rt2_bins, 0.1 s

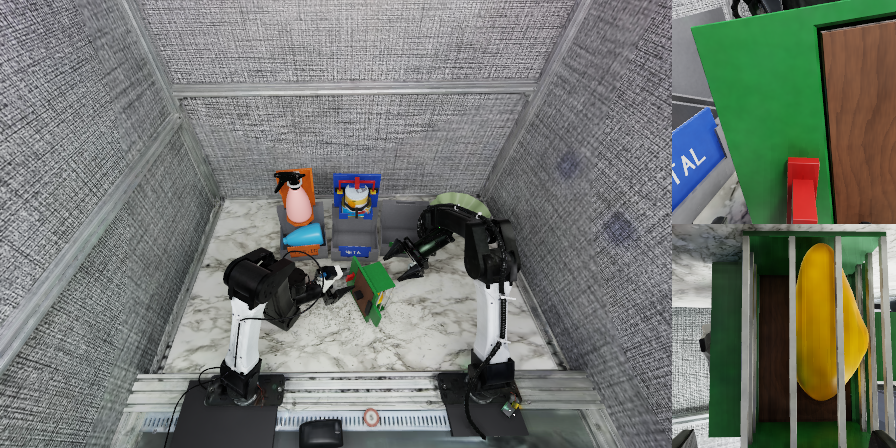R 310 -115 117, -38 84 -40, -91 -41 1, 79. L 296 32 75, 40 -91 -12, -91 -38 -17, 58. Camera -156 56 856, 66 1 -75, -1 -100 -2

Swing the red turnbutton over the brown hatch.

0 128 128 128 128 128 128 37 128 127 128 128 128 128 97
